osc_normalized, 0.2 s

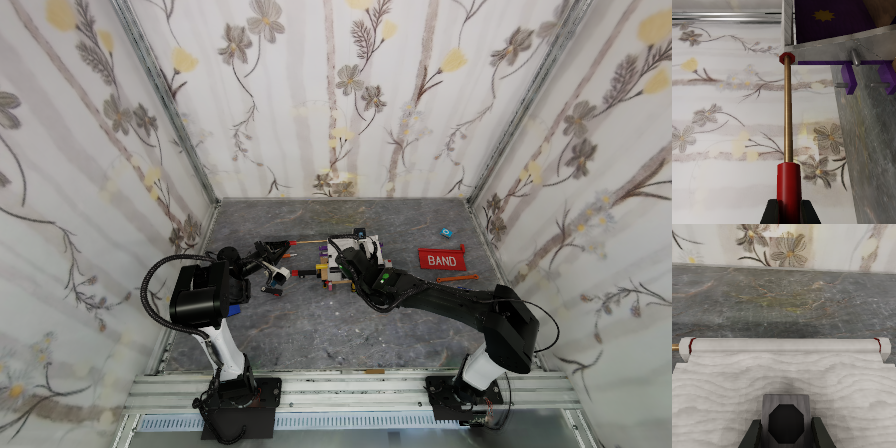R 342 -12 184, 86 6 -50, 8 -100 1, 27. L 392 212 159, 57 -82 1, 0 0 -100, 13. Camera -127 63 893, 64 -2 -77, -1 -100 1

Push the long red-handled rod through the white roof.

[0.000, 0.000, 0.000, 0.000, 0.000, 0.000, 0.72, 0.005, -0.032, 0.001, 0.000, 0.000, 0.000, 1.00]
